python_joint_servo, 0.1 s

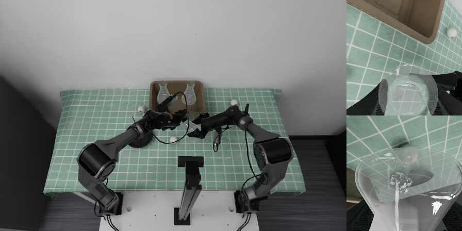R joints 15 97 -56 61 54 86, 297 -68 133, 7 74 -67, -94 28 21, 71. L joints -41 95 -68 -17 26 -52, 325 -18 174, 42 -49 -76, 26 -74 62, 41. Camera -166 30 1013, 52 -1 -85, -1 -100 0
right.servo_j([0.254, 1.696, -0.982, 1.060, 0.943, 1.505])
right.gripper.move(0.071)
left.servo_j([-0.710, 1.651, -1.192, -0.296, 0.459, -0.913])
left.gripper.move(0.041)

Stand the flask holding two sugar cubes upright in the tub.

right.servo_j([0.254, 1.696, -0.982, 1.058, 0.941, 1.504])
right.gripper.move(0.030)
left.servo_j([-0.710, 1.651, -1.189, -0.296, 0.452, -0.913])
left.gripper.move(0.000)
